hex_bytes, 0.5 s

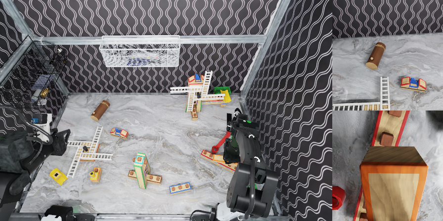R 269 802 348, -2 100 -4, -24 -4 -97, 31. L -385 576 355, 10 43 90, 99 -1 -10, 45. Camera 914, -1 79 62, 100 1 0

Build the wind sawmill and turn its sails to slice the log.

85178E88F7FB7FDA18FFF800800800800800800845
